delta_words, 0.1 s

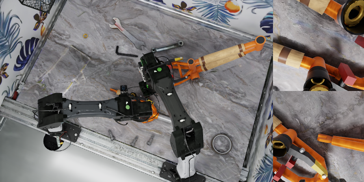R 62 1064 274, -9 100 -1, 92 8 39, 40. L -39 1099 178, -1 99 11, 99 -1 11, 24. Camera 1181, 0 97 25, 100 0 0

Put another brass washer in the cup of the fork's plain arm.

R right 0 tipaway 0 open 1 L up 8 away 1 tipright 1 close 4
